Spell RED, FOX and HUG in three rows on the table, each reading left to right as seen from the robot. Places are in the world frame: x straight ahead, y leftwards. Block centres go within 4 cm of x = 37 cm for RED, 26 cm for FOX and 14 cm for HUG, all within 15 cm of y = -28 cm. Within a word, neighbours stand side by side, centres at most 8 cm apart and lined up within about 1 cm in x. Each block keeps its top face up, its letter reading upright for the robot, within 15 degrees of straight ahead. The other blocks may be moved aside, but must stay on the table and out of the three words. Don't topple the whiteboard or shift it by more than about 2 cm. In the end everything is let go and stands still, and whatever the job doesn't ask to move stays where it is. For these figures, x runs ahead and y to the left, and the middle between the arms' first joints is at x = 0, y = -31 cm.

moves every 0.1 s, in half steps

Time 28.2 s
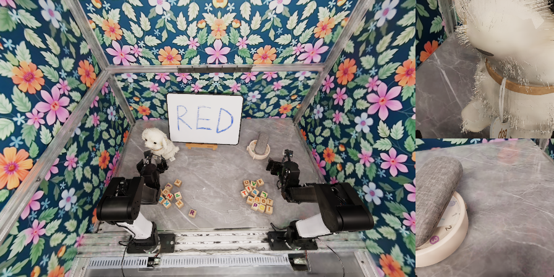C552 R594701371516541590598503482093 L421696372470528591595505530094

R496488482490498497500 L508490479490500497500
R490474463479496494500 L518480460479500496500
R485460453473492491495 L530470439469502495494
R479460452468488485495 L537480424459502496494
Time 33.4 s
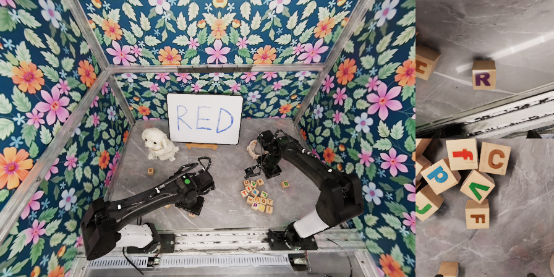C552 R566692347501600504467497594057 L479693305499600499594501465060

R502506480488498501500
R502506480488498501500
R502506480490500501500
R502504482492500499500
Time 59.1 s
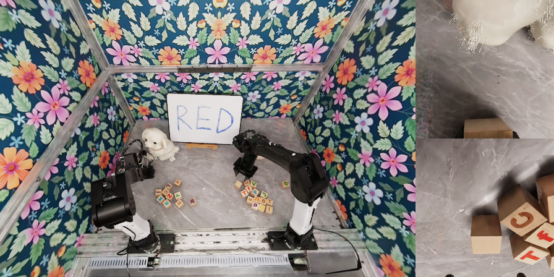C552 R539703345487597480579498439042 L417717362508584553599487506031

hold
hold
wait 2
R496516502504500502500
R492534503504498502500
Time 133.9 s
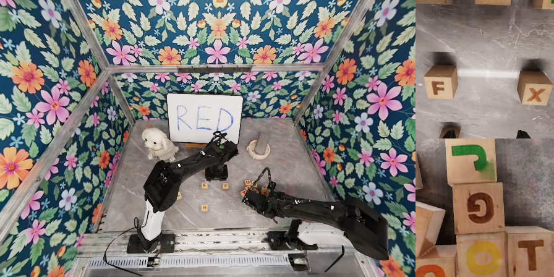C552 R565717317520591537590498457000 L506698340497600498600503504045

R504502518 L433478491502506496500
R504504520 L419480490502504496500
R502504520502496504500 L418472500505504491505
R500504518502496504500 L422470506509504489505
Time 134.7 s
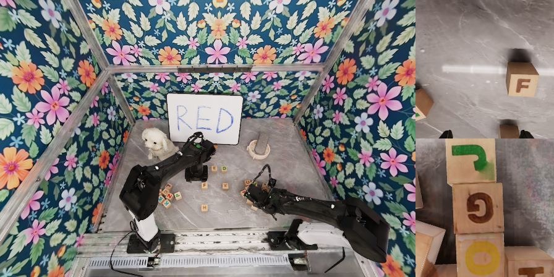C552 R567717321520591537591497458000 L482698338495600495600505504049

R494498499 L456482502507504491500
R494468499 L468480503507506491500
R496438500 L478484502507506491500
R494428503 L486484501507506493500
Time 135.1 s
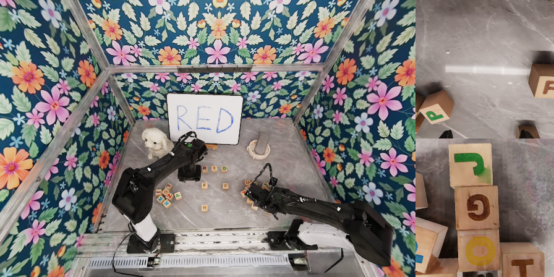C552 R566711321519590538591498458000 L475697339496600495600504504049

R497430508489500509522 L488486501507504493500
R511444507471500511522 L486486501507504493500
R520460516461500514533 L482488502507502493500
R517472524460494518518 L482488502507502493500
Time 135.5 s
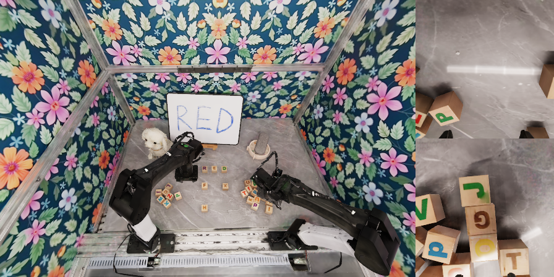C552 R568701325516595528588499453033 L472698339496600495600504503049

R505492510469488513510 L492488503507504493500
R497502510473484515513 L498490500507504493500
R493502513477484514512 L504492498507506493500
R494500519483490514506 L504490498507504493500
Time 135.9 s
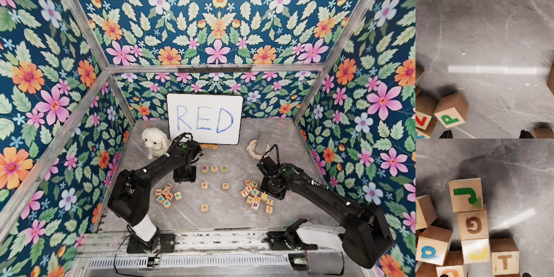C552 R571701327511599513589496454050 L470699338496600495600504502049

R494500523487492513500 L504486502507504493500
R494500521487492513500 L506484503509502493500
R496500521489494513500 L506484503507502493500
R494502521491494511500 L506484501507502493500
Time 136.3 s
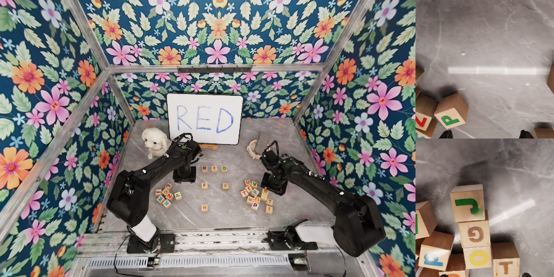C552 R572702330507600505589496455050 L470698338497600496600503501049

R494504517491492511500 L506486501505502493500
R494504517493494511500 L504492500504500496500
R493506515493494511500
R489510511493494511500
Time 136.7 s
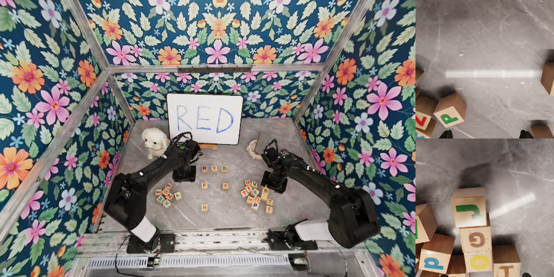C552 R572703331504600500590496457050 L471697338499600498600501501049

R489506509495494511500
R489504509499496508500
R491498509503496508500
R491498511503498506500
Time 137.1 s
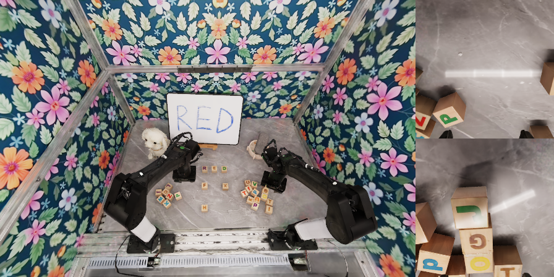C552 R572704331503600497591496458050 L471697338499600498600501501049

R491498511503498506500
R493498511
R493498509
R495500507
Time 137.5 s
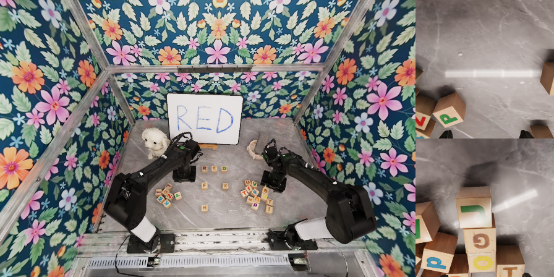C552 R571703332501600497591498459050 L471697338499600498600501501049

R497500506
R497500506
hold
hold
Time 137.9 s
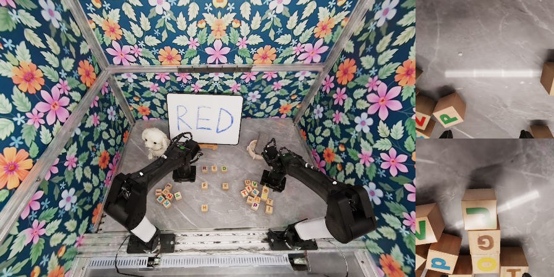C552 R571703332500600498591499459050 L471697338499600498600501501049

hold
hold
hold
R500510502502498500490
R498518504502498500490
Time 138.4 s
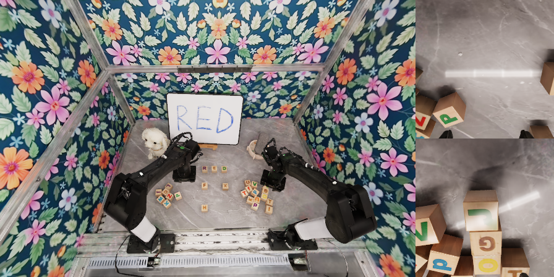C552 R571704333500600499591500459043 L471697338499600498600501501049

R498520504502496500494
R502524498
R503528492
R503526490
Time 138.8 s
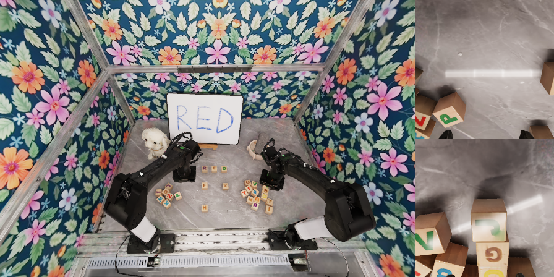C552 R570706335499600501592501460041 L471697338499600498600501501049

R505528485496498498500
R505526485496498496500
R504524483494498497500
R505518485496498496500
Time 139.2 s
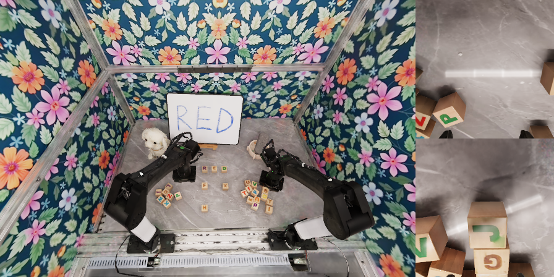C552 R570708334499600500592501460041 L471697338499600498600501501049

R505514487
R505512485
R507510485
R507510485
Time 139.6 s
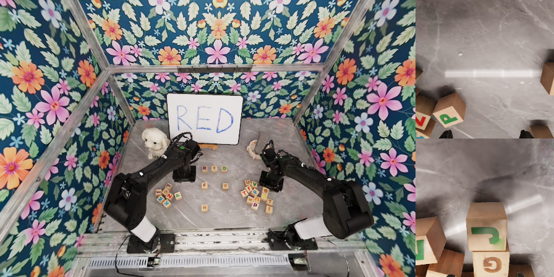C552 R570709334499600500592501460041 L471697338499600498600501501049

R505508489
R503504494
hold
hold
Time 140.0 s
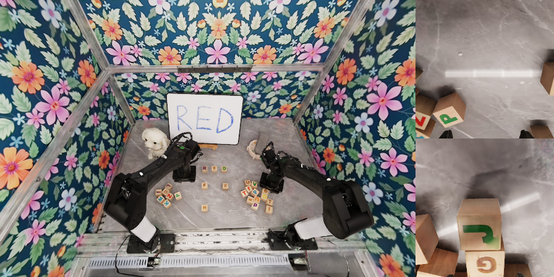C552 R571710333500600498592499460041 L471697338499600498600501501049

hold
hold
hold
hold
R498508504
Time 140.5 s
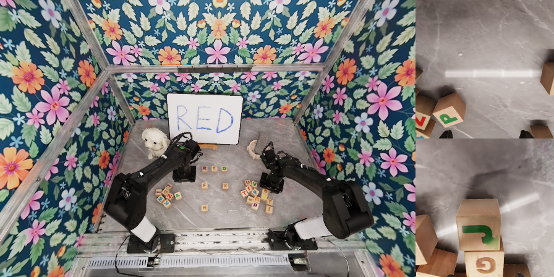C552 R571710333500600498592499460041 L471697338499600498600501501049

R499516508502500502500
R499524506
R498528504
R500528502
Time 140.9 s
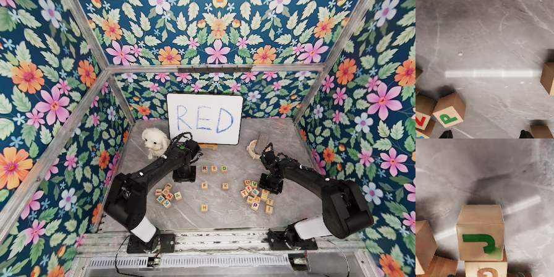C552 R571712333500600500592500461041 L471697338499600498600501501049

R500528502
R500526500
R500524500496500500500
R500518500496500500460
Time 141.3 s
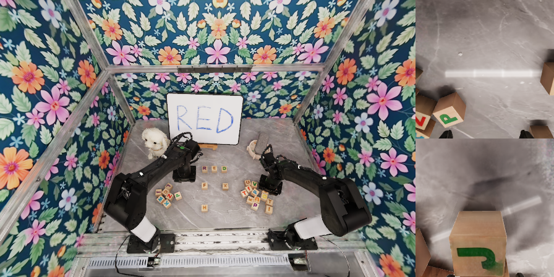C552 R571715333500600500592500461041 L471697338499600498600501501049

R500512500496500500460
R502510498496502500472
R502510496496502500472
R502510496496502500472
R502482498
R502456498
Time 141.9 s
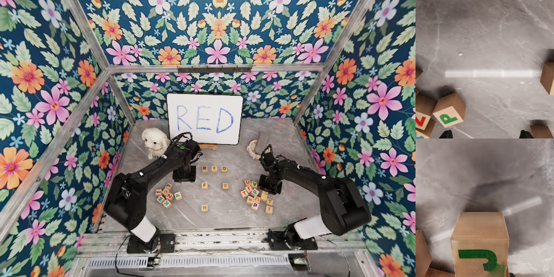C552 R571715333500600499592500461029 L471697338499600498600501501049

R500418496
R498388500
R498406500500458502490
R501442490498416500490
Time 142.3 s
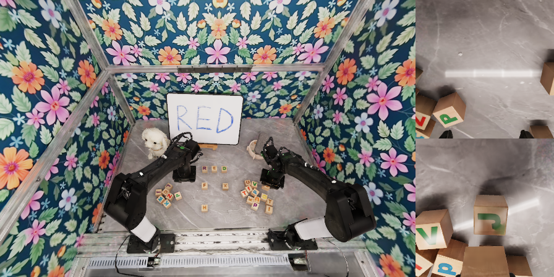C552 R570704335500600501593501464029 L471697338499600498600501501049

R504478481494382497490
R504488483494364499490
R503488492498354500490
R500488496498350502490
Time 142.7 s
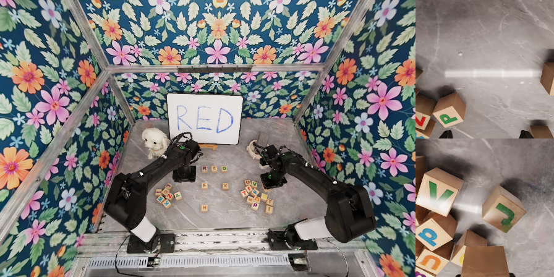C552 R571702333501600498595500531029 L471697338499600498600501501049

R498488498500348502490
R500488498500348502490
R500488498500346502490
R500488498500346502490
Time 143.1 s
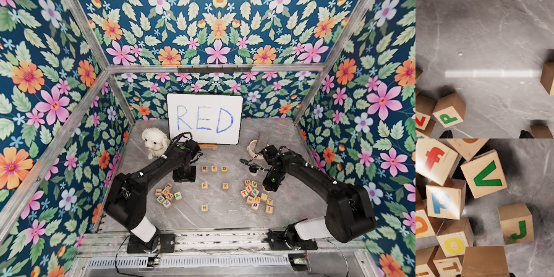C552 R571702333502600498550501587029 L471697338499600498600501501049

R498488498500346502490
R498488498500346502490
R498488498498346502490
R498488498498346502490
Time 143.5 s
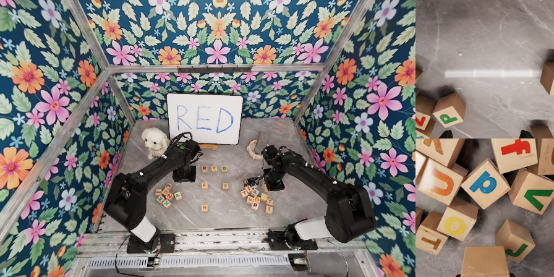C552 R571702333502600498479502598029 L471697338499600498600501501049

R479486490498378502490
R458484482500410504490
R433484471500432504490
R420484466498446504490
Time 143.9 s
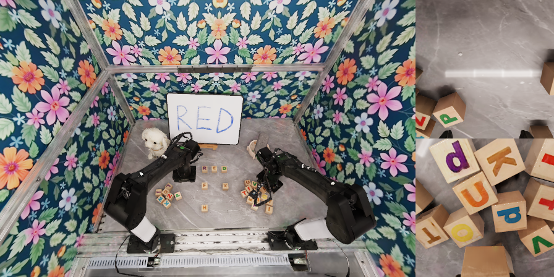C552 R565702331502600499436502576029 L471697338499600498600501501049

R435484470498460504490
R433484471498466504490
R429486469498466502490
R433486471498470502490
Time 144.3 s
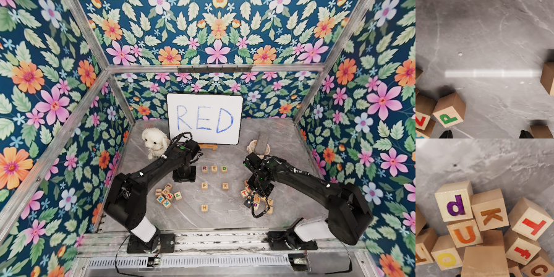C552 R553702326502600500420501560029 L471697338499600498600501501049

R433490471498470502490
R431490471498470500490
R435490474498474500490
R429490473498470502490
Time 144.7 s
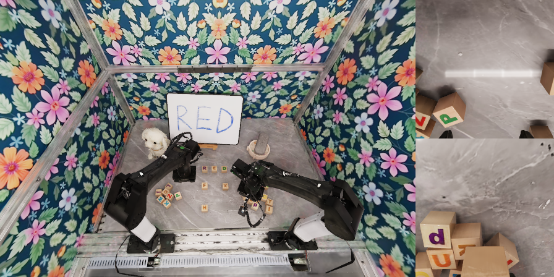C552 R543702321502600500410502544029 L471697338499600498600501501049

R429490473498470502490
R435490476498474502490
R429496475498470502490
R427502475498468504490
